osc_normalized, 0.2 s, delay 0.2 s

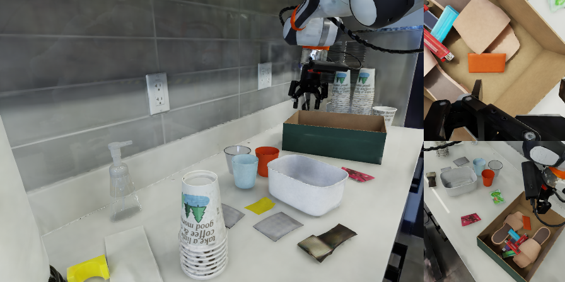R 641 -356 152, 0 13 -99, 44 89 11, 84. Camera 84 534 373, 75 -58 -32, -62 -79 -4

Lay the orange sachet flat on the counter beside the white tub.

[0.000, 0.001, 0.002, 0.000, 0.000, 0.000, -1.00]
